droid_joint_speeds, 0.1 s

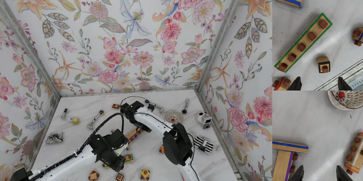R joints 38 129 116 -84 29 77, 373 -114 102, 22 -45 -86, -62 -75 24, 49. L joints -49 88 66 -61 8 -15, 174 69 105, -1 -19 -98, -56 -81 16, 57. Camera -60 -28 866, 70 -3 -72, -6 -100 -2

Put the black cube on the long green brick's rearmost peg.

[0.00, 0.00, 0.01, 0.00, 0.00, 0.00, 0.48, -0.28, 0.06, -0.01, -0.02, -0.11, -0.29, 0.38]
